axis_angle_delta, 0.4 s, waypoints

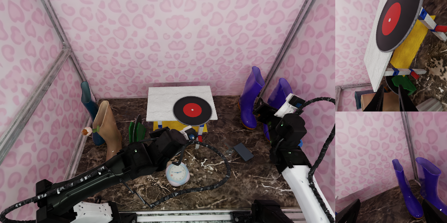R 346 -352 357, 97 -23 -7, -24 -91 -33, 93. L 252 63 323, 86 -16 -48, -50 -37 -78, 23. Camera -119 55 892, 64 1 -77, -1 -100 -2

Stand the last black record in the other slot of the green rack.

right position: 0.0 0.0 0.0
left position: -0.1 -6.0 1.1; rotation: 0.47 -0.87 0.15 25.2; gripper: 3.5
